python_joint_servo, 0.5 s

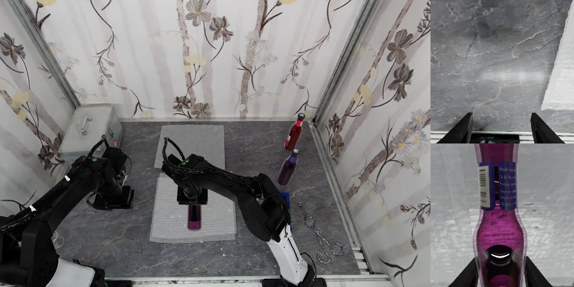R joints 50 123 101 -65 4 50, 279 16 63, 8 -1 -100, 0 -100 1, 49. L joints -10 85 63 -69 1 -12, 240 263 105, -1 0 -100, 2 -100 0, 65. Camera -120 -48 891, 63 -1 -78, -1 -100 1
right.servo_j([0.871, 2.139, 1.762, -1.136, 0.077, 0.877])
right.gripper.move(0.049)
left.servo_j([-0.170, 1.477, 1.096, -1.197, 0.025, -0.214])
left.gripper.move(0.065)

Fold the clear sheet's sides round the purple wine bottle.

right.servo_j([0.860, 2.234, 1.823, -1.154, -0.005, 0.843])
right.gripper.move(0.072)
left.servo_j([-0.170, 1.477, 1.096, -1.194, 0.025, -0.214])
